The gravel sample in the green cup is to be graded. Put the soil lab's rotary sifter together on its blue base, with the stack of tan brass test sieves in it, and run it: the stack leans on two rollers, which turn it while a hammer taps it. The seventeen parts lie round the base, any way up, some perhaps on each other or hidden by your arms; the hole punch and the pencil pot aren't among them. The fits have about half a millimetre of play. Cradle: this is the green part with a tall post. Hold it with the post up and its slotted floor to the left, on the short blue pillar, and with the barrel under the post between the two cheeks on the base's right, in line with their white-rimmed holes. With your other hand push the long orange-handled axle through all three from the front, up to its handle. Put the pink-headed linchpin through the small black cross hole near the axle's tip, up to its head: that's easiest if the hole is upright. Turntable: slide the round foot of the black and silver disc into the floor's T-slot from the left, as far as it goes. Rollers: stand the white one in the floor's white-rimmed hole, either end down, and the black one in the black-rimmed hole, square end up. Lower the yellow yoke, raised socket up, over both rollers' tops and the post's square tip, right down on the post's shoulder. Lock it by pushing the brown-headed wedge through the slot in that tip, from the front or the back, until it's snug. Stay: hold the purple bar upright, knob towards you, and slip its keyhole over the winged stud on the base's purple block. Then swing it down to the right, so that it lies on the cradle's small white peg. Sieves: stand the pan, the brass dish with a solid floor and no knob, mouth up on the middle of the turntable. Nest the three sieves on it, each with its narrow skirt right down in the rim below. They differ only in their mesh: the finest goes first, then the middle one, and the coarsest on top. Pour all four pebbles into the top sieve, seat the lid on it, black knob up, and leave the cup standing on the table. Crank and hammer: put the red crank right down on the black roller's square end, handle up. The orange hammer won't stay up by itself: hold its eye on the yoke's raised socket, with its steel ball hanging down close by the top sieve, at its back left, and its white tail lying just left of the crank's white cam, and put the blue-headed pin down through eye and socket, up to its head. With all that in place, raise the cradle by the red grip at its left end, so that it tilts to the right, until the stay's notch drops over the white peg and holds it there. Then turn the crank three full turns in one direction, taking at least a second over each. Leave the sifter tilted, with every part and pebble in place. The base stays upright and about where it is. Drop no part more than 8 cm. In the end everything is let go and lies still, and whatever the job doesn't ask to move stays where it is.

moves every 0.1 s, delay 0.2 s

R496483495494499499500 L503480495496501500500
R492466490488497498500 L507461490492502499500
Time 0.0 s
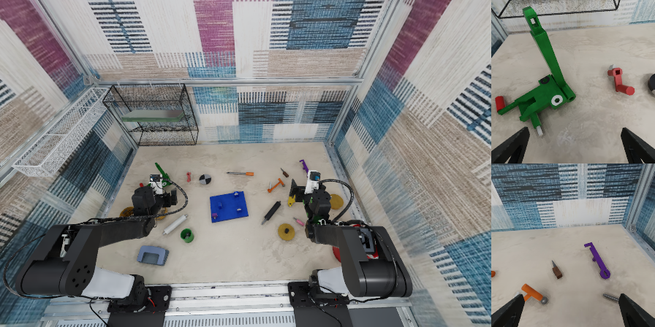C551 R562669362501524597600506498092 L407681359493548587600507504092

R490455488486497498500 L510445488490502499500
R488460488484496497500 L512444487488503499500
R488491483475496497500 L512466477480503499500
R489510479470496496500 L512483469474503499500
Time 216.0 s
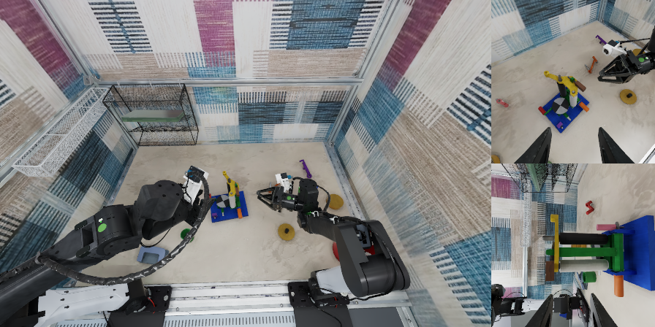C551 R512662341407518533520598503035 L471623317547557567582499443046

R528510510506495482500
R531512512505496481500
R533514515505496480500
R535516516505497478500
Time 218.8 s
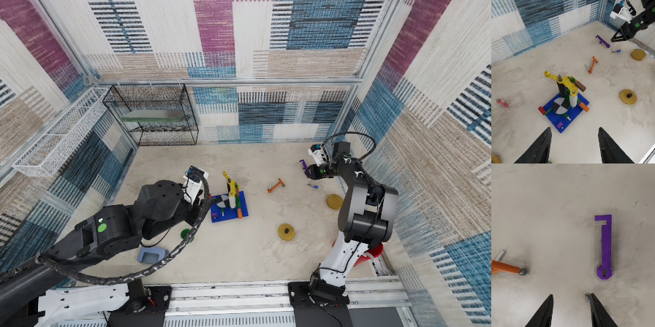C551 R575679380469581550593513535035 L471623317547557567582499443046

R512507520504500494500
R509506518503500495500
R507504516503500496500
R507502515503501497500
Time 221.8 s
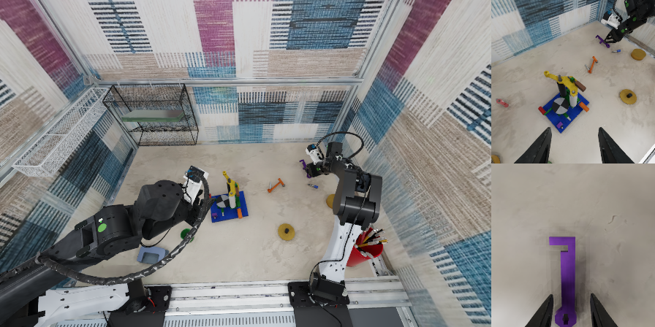C551 R580692394478581554593501536035 L471623317547557567582499443046

R496505504
R496503503
R497501502
R497500501
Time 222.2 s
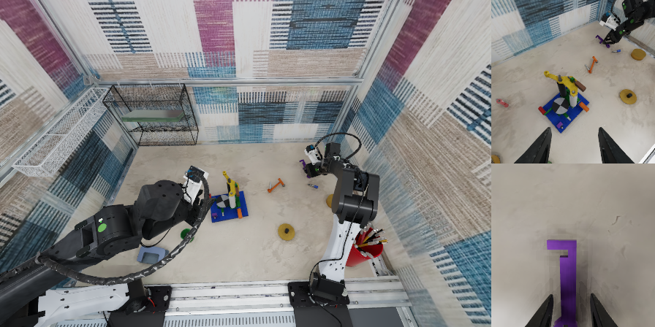C551 R579694395478581554593501536035 L471623317547557567582499443046

R497500501
R497500501
R497500500
hold
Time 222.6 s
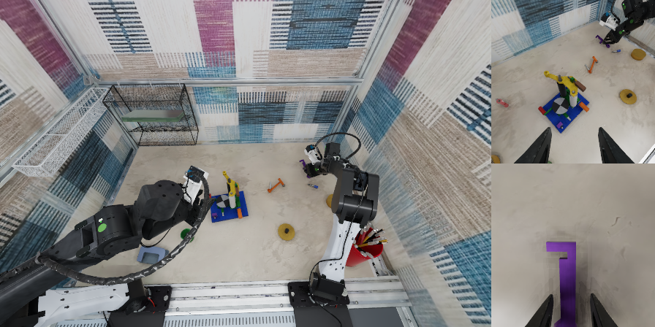C551 R579694395478581554593501536035 L471623317547557567582499443046

hold
hold
hold
R500501500500500500465
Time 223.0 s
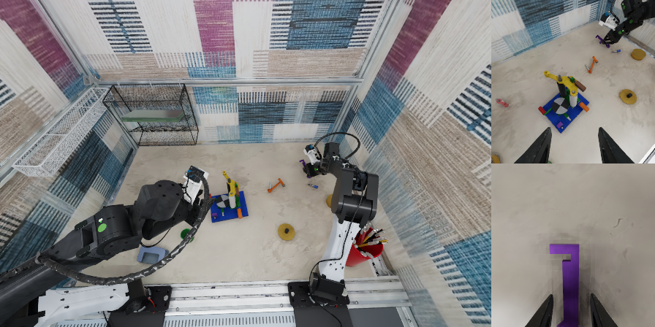C551 R578694395478581554593501536035 L471623317547557567582499443046

R500501500500500500465
R500501500500500500485
R500501499500500500488
R500501499500500500488
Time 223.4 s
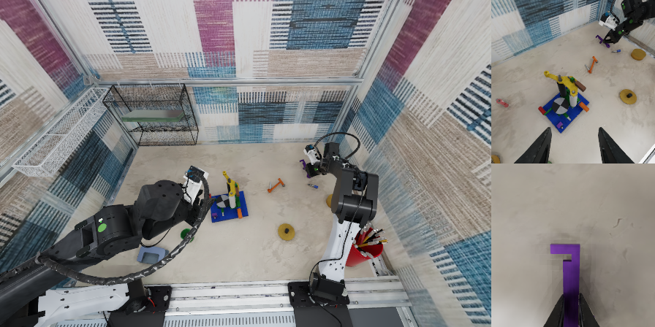C551 R578694395478581554593501536013 L471623317547557567582499443046

R500501499500500500488
hold
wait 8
R498485500501498500490 L499497498502505502483
R496470501503496500490 L498493496503511503483
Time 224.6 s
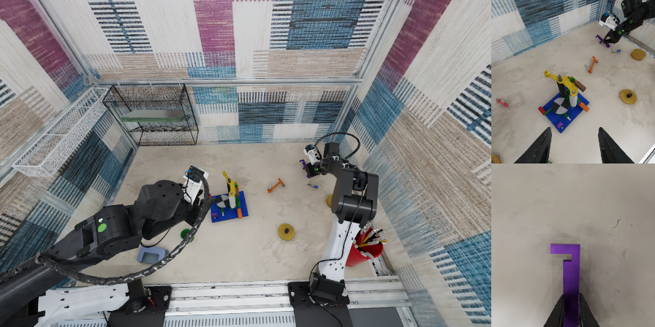C551 R578694396478581555593501536013 L471623317547557567582499443046

R495462501504496500490 L498491495504513504491
R484456493507491500490 L496488493505516504500
R474450488512486500490 L496486491506518504500
R469451486514484500490 L495485492506517503500
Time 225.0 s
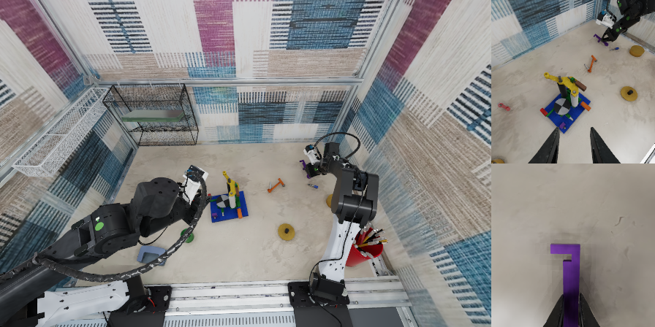C551 R578694395478582553593501537013 L470622317549557565579503438030

R464456484516481500490 L495485491507518503500
R463460485517480500490 L496487491507519504500
R467465485516481500490 L496489491507518503500
R466462486517481500490 L497492490507519503500
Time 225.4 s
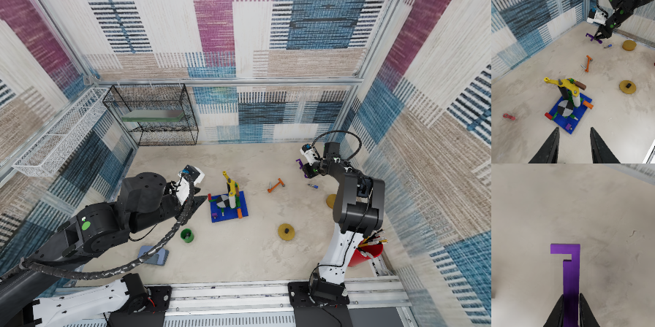C551 R568685387469577556587498550013 L467620317556556561568510428030

R465458486519480500490 L496493489508520503500
R466459486518482500490 L497496489507519503500
R465457485519481501490 L497503489506519504500
R464457484519480501490 L498509489506520505500
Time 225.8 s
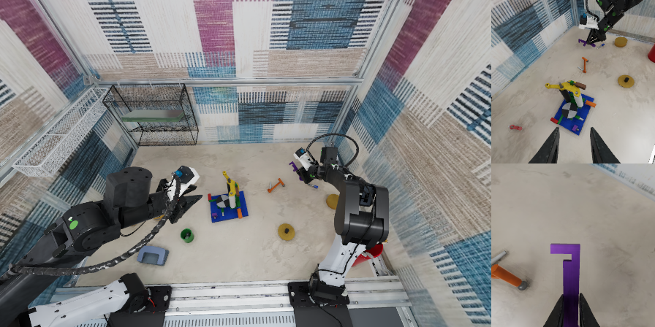C551 R560680382461572558579494561013 L464617317562553557559516421030

R467460484518482501490 L498512489505519505500
R465459483518481501490 L497514489505519505500
R464459482518481501490 L497515488506519504500
R466461482517481500490 L497516489505518504500
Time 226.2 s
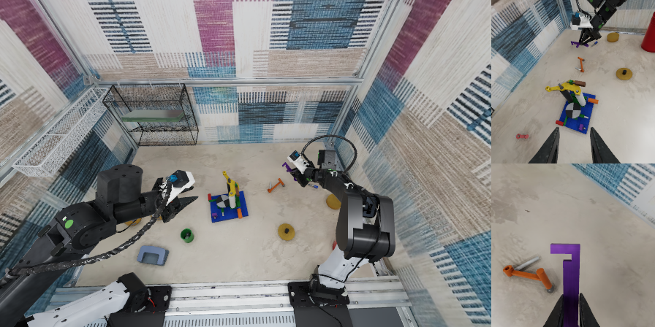C551 R549672375450563559568485572013 L462619317568553551546524415030

R466460480517481501490 L497518489505518504500
R465460479517481501490 L497519490505518503500
R467463479516482501490 L497520490505517503500
R466463478517481501490 L497521490505517503500
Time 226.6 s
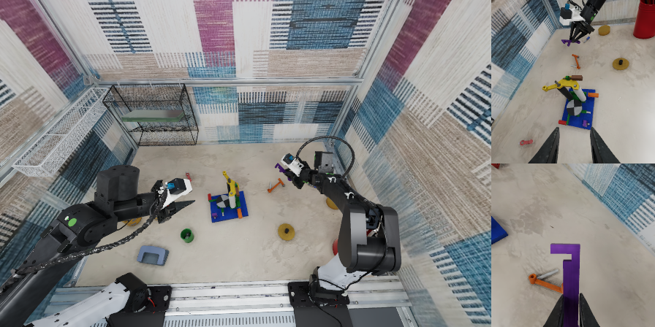C551 R541666370442557558557478579013 L459624317570554546535530411030

R465463477517481501490 L498521490505517502500
R468465478516482501490 L498520490504516502500
R467464477517481501490 L498523490504516502500
R466464475517481501490 L498525490504517502500
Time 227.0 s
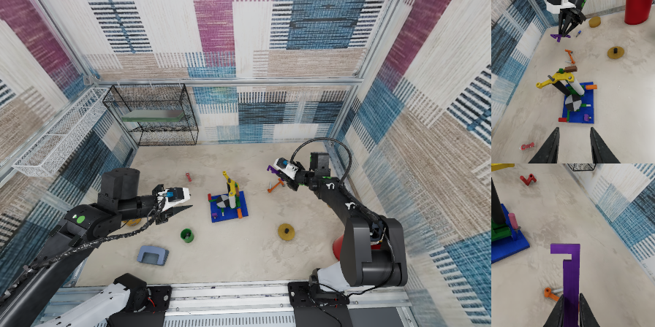C551 R529658363431550553542467585013 L455632316573556540523535409030

R469468476516483501490 L499525491503515501500
R467468475516482502490 L502517491502512500500
R467468474517481502490 L504507491501509499500
R470471477516483502490 L505501493500507498500
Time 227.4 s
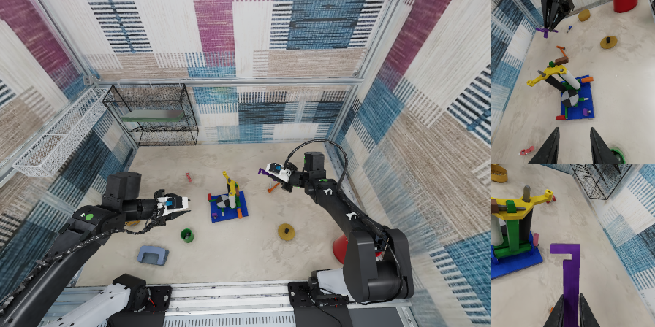C551 R521652358424544548530458586013 L453638316574557535513539409030

R469471475517482502490 L504501494499505497500
R467471473518481502490 L504501494498504497500
R471473476516483501490 L504501494498503498500
R470474474517482502490 L503502495498503498500
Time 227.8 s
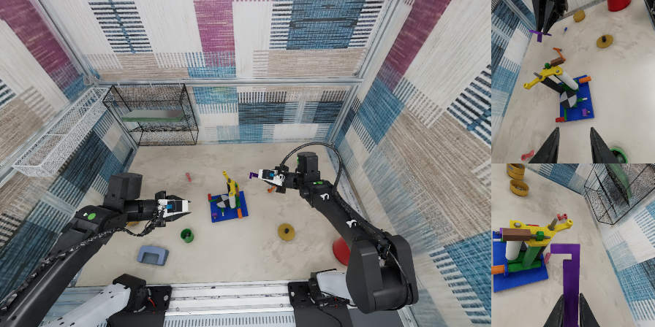C551 R511647351417539540516449584013 L454639315575557533509541409030

R469474473518482502490 L502502496
R472475476516484502490 L501502497
R470477474517482502490 L500502498
R469478473518481503490 L499502499
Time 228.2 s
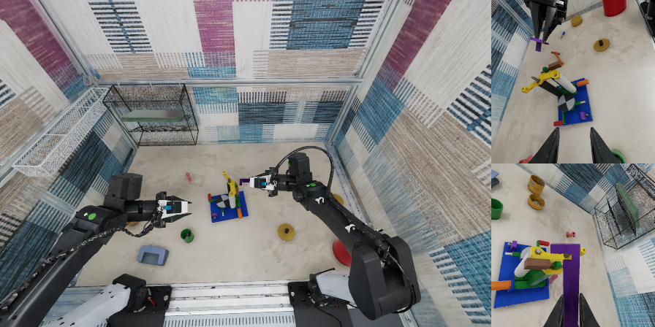C551 R499643343410534528501438578013 L455639314578555530507540409030

R474479477517484503490 L499502499
R471482477517483503490
R469485476517482503490
R475487481514485503490
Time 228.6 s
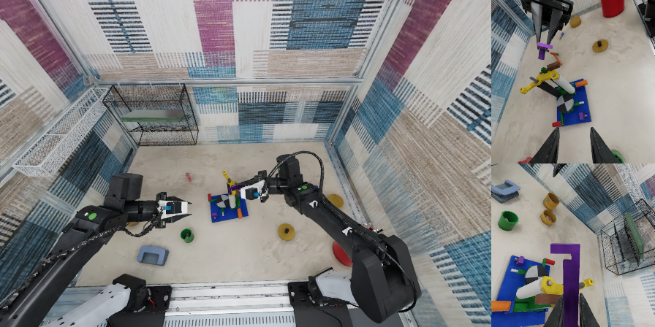C551 R491641336407531517489429570013 L455639314578555530507540408030

R476490483513486503490
R476491484514486503490
R472493481515485503490
R472494481514484503490
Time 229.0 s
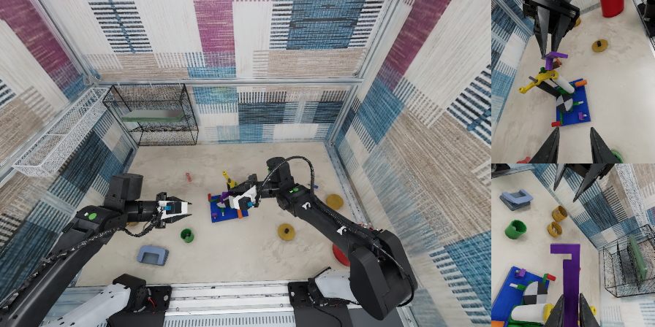C551 R483642330405530507480423561013 L455639314578556530507539408030

R481491489512489504490
R484489492511490504490
R485488492511491504490
R484489491510490504490
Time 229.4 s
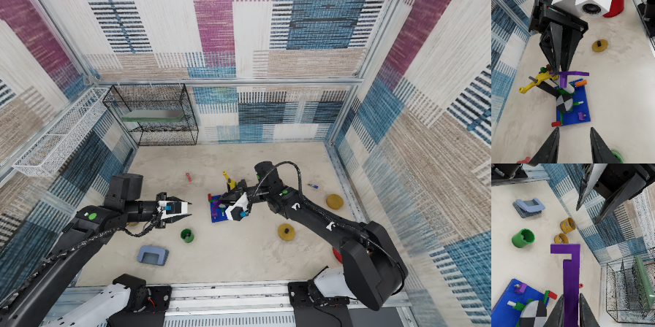C551 R476646325405530498473419552013 L455639314578556530507539408030

R487488492509492504490
R490488494508493504490
R491487495507494504490
R490488495507494504490
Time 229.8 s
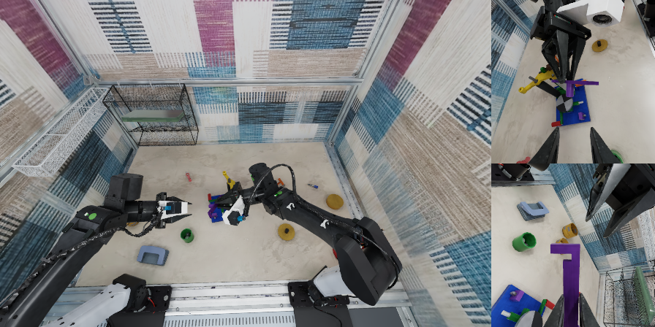C551 R473647322405530493470417546013 L455639314578556530507539408030

R489488495506494504490
R489488495506493504490
R490487496506494504490
R493486497506495504490
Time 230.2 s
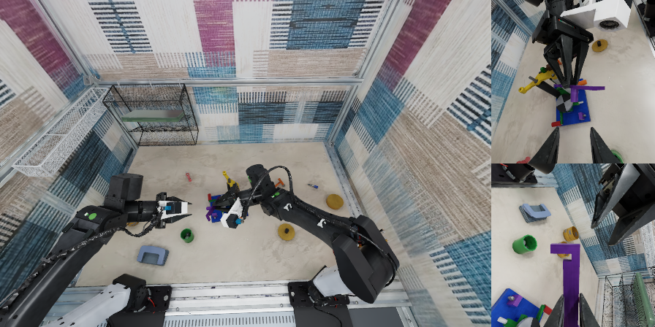C551 R471648321405530491469416544013 L455639314578556530507539408030

R495485498505496504490
R496485499504497503490
R496485499504497503490
R496485499504497503490
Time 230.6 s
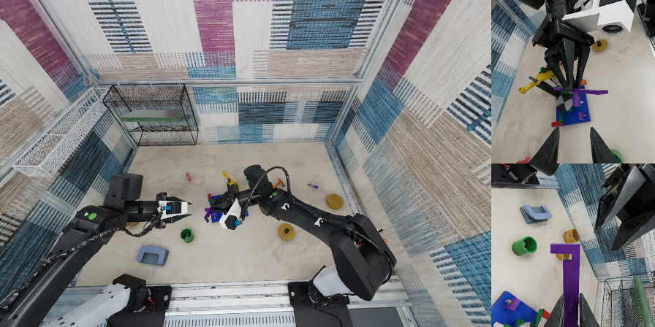C551 R469648320405530489468415541013 L455639314578556530507539408030

R497486499503497503490
R498489499502497502490
R499494498
R500498498
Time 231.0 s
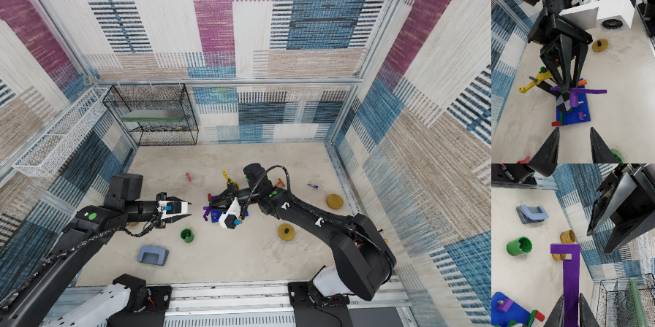C551 R469646320405529489469413538013 L455639314578556530507539408030

R501501498
R501502499
hold
hold
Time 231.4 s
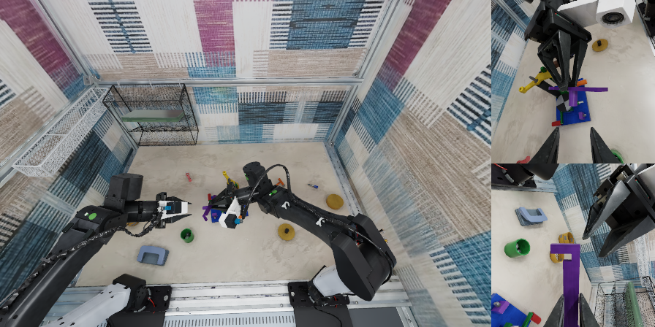C551 R468644320405528487469413537013 L455639314578556530507539408030

hold
L506503504501500499500
L512507508
L517509510
L518508512501500498500
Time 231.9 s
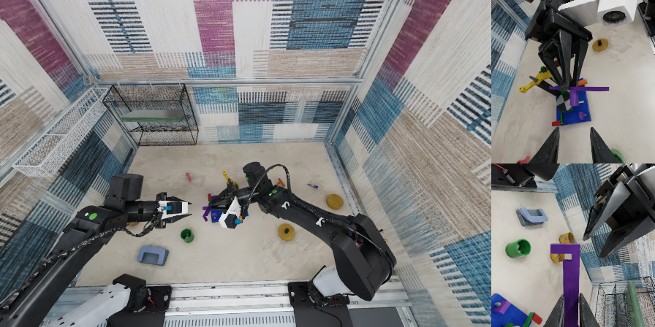C551 R468645320405528487469413537013 L455640314577556530507540408030

L515506512
L512505511
L512503509
L511502507
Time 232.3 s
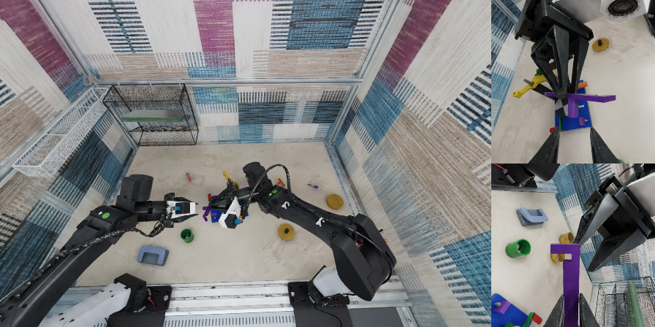C551 R468645320405528487469413537013 L459644316578555529506540409030

L510503506
L510504505
L510505504499500499500
L508504504
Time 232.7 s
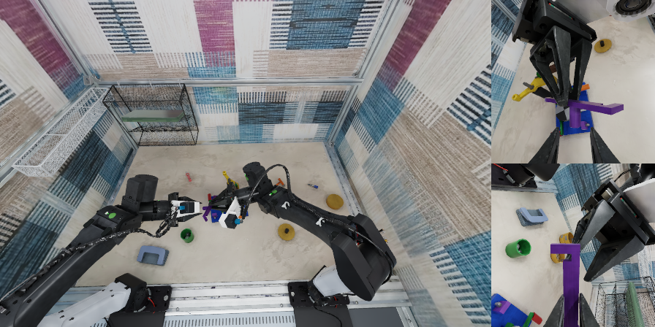C551 R468645320405528487469413537013 L462645317578555530507541409030

L506501504
L504500503
L504500502
L504500501
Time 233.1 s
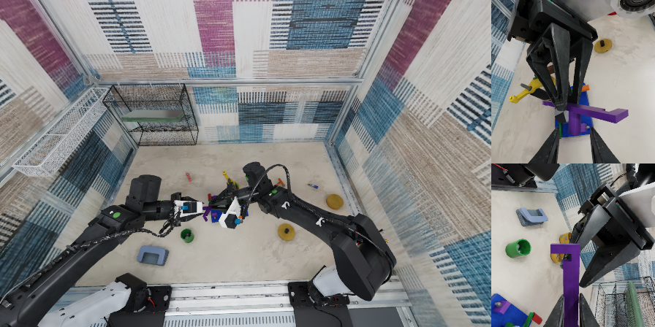C551 R468645320405528487469413537013 L463646318578555530506540409030

L504500501
L503500501
L502501501
hold
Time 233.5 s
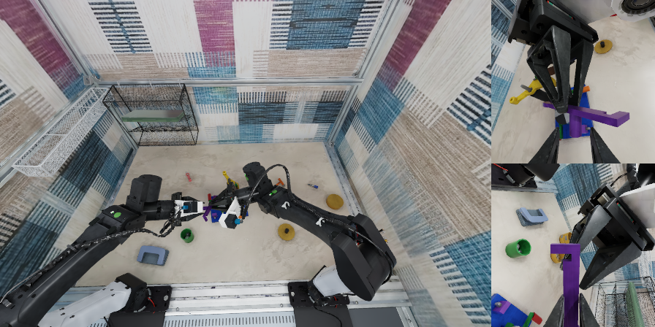C551 R468645320405528487469413537013 L464646318578554530507540409030

hold
L500500500500500500470
L500500500500500500470
L500500500500500500488
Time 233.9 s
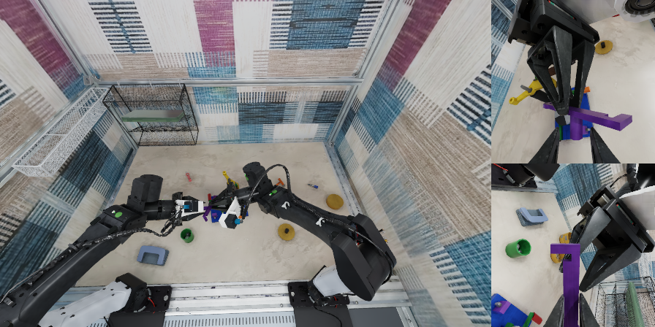C551 R468645320405528487469413537013 L464646318579554530507540409021

L500500500500500500489
L500500500500500500489
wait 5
R500500500500500500514
R500500500500500500513
R500500500500500500511
hold
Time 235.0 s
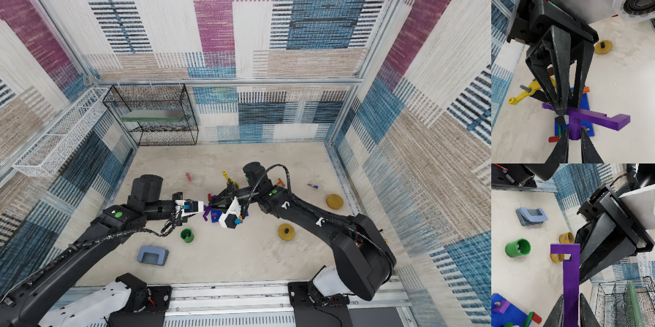C551 R468645320405528487469413537020 L464646318579554530507540408011

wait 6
R514496501499500500500
R529493502498500500500
R529493500
R532498489494501499500
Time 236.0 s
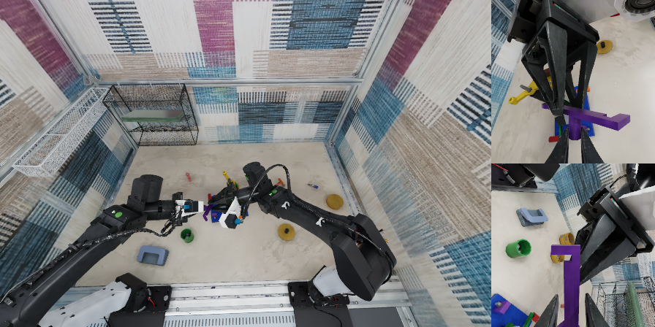C551 R470645320405528487469413538025 L464646318578555530507540408011

R531508475489501498500
R523511475489500497500
R519514474486501497500
R516518473483502497500
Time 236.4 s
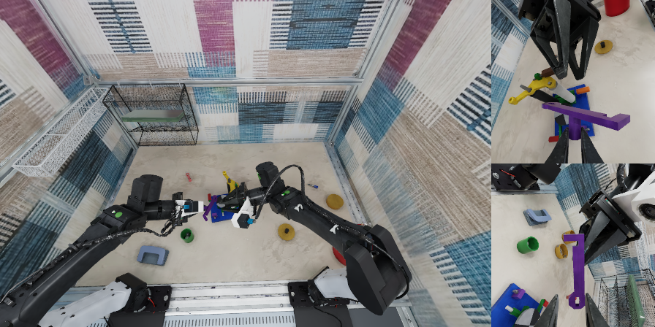C551 R480645316405528487469416544025 L464646318578555530507540408011

R516522472482503496500
R517521474481503497500
R518519476480504498500
R520523479477505498500 L501501501496494497490
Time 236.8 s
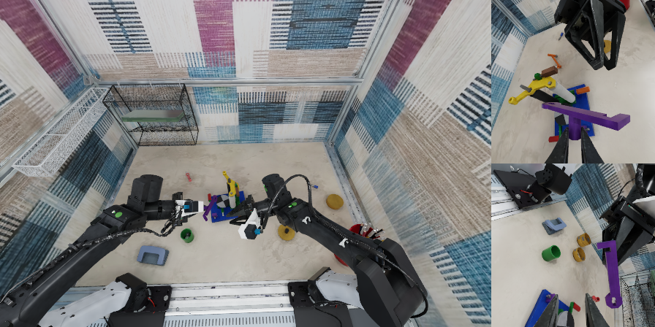C551 R485652308406530485467425558025 L464646318578555530507540408011

R522524484475505499500 L501503503491488494490
R521521494475506500500 L501505502488483492490
R521520500475505500500 L500502503487480490490
R520519507475505501500 L500500504487478489490
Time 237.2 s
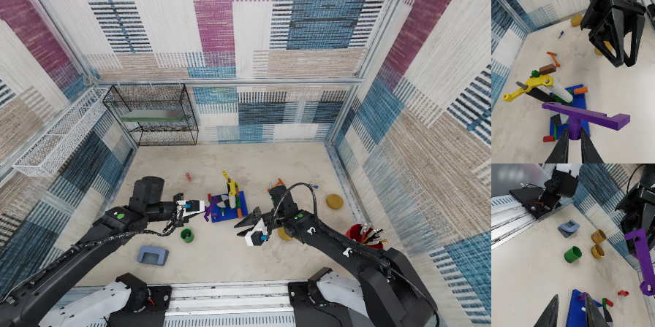C551 R491660303406530484468440573025 L464649318578555530513533407011

R521521511473505501500 L500500505486477489490
R521522517472505501500 L500500506486477489490
R521520522472506501500 L500500506486477489490
R513509516481503502500 L499497506490482491490
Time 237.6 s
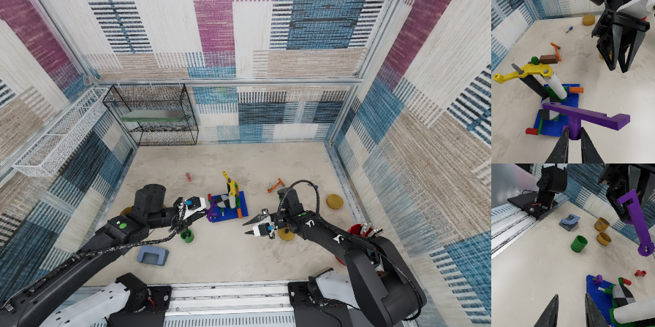C551 R499668309404526485476463590025 L465652316576553537534514407011

R511503521485503503500 L499496506492483492490
R511503525486503504500 L499495507492483492490
R512506528484503504500 L499496505492484493490
R513507531484504504500 L498497505492484493490
